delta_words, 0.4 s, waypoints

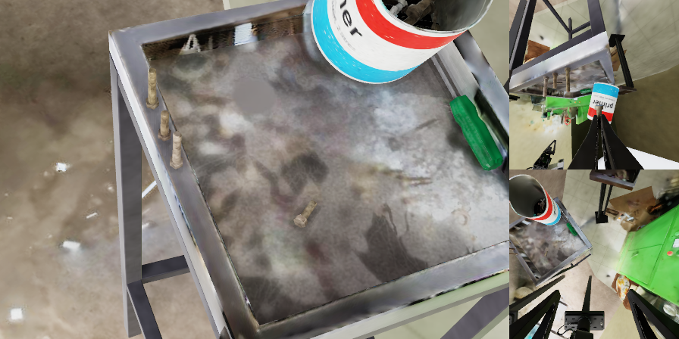R 351 390 195, 13 88 46, 97 -1 -25, 95. L -54 551 473, 72 69 7, -1 -9 100, 7. Camera 692, 10 87 48, 99 -12 0

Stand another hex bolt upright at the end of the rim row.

R right 0 L right 16 down 38 near 14 tipnear 7 ccw 4 tipright 7 close 7
